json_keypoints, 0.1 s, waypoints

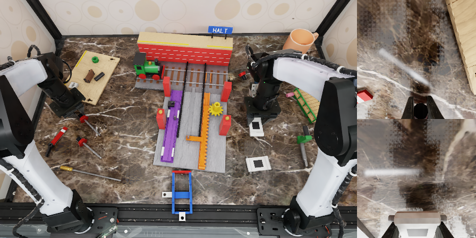R 308 -238 34, -26 -1 -97, -1 -100 2, 43. L 345 386 21, -8 -7 -99, 71 -70 -1, 16. Camera -3 5 702, 43 3 -90, 1 -100 -3
{"right": {"points": [339.2, -236.5, 149.7, 308.3, -206.2, 33.4, 307.5, -269.6, 34.4]}, "left": {"points": [354.7, 393.9, 140.0, 357.7, 373.0, 20.5, 331.9, 398.5, 20.9]}}

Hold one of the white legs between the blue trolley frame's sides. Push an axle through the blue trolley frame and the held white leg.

{"right": {"points": [309.2, -260.6, 219.0, 302.3, -247.4, 99.5, 301.8, -267.4, 99.0]}, "left": {"points": [354.4, 394.1, 140.2, 351.9, 378.9, 20.8, 337.8, 393.0, 20.9]}}
